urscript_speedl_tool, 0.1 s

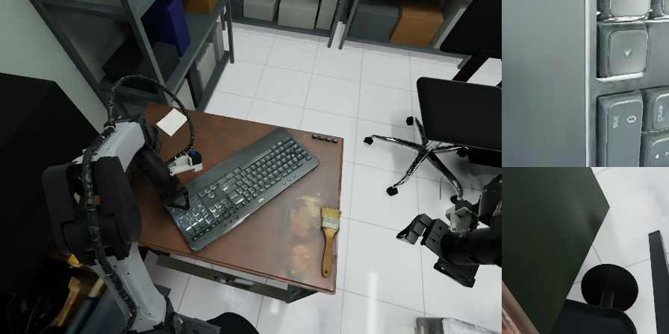R 365 572 117, -12 98 15, 75 19 -63, 93. L -200 665 283, 33 91 -24, 55 -39 -74, 93. Camera 705, 0 87 50, 100 0 0

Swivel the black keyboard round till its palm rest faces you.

speedl(in_tool([0.000, 0.000, 0.000, 0.00, 0.00, 0.00]), a=5) # right
rq_move(0) # right
speedl(in_tool([-0.013, 0.069, 0.038, 0.00, -0.04, -0.11]), a=5) # left
rq_move(2) # left
